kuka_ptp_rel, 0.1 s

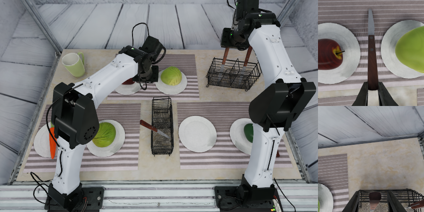R joints 3 133 137 -58 7 9, 581 -302 201, 59 -10 -80, -15 -99 1, 40. L joints -32 129 116 -54 -10 -27, 468 49 103, 41 -5 -91, -5 -100 3, 16. Camera 1 4 712, 47 -1 -88, -1 -100 0

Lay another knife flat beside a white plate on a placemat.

R: GRIP(39.9)
L: PTP_REL {A1 -0.07, A2 2.11, A3 2.05, A4 -1.17, A5 0.77, A6 -0.58}
L: GRIP(11.4)
